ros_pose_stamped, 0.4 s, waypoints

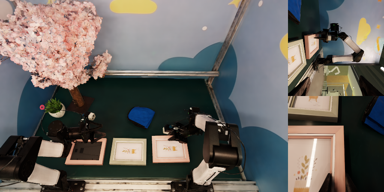R 252 -222 42, 3 65 -76, 100 1 6, 24. L 219 132 176, 12 -99 0, 2 0 100, 83. Camera -130 -75 868, 64 0 -77, 1 -100 0
right_pose: {position: {x: 0.2522, y: -0.2223, z: 0.0418}, orientation: {x: -0.653, y: -0.675, z: -0.260, w: 0.226}}
right_gripper: {position: 0.0244}
left_pose: {position: {x: 0.2193, y: 0.1316, z: 0.1755}, orientation: {x: 0.706, y: 0.049, z: 0.035, w: 0.706}}
left_gripper: {position: 0.0832}

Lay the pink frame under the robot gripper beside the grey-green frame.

right_pose: {position: {x: 0.2402, y: -0.2205, z: 0.0364}, orientation: {x: -0.661, y: -0.661, z: -0.249, w: 0.255}}
right_gripper: {position: 0.0000}
left_pose: {position: {x: 0.2194, y: 0.1316, z: 0.1756}, orientation: {x: 0.706, y: 0.049, z: 0.035, w: 0.706}}
left_gripper: {position: 0.0835}
